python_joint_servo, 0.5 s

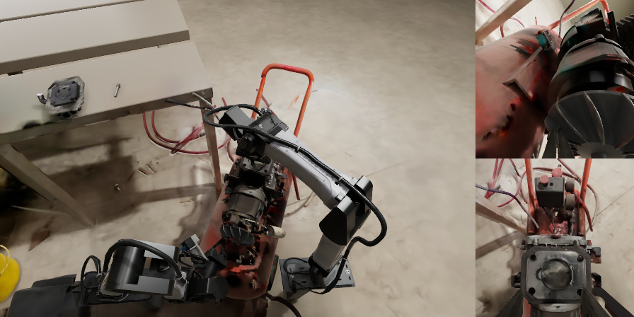R joints 41 97 101 -76 27 58, 324 -133 697, 50 -17 -85, -35 -93 -3, 52. L joints -96 118 26 50 -66 -103, 120 -8 465, 88 -40 -26, 3 -50 86, 0. Camera -150 -43 1363, 56 -4 -83, -6 -100 0
right.servo_j([0.711, 1.695, 1.755, -1.331, 0.480, 1.008])
right.gripper.move(0.052)
left.servo_j([-1.678, 2.062, 0.451, 0.880, -1.150, -1.790])
left.gripper.move(0.000)

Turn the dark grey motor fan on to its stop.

right.gripper.move(0.051)
left.servo_j([-1.661, 2.153, 0.538, 0.915, -1.133, -1.790])
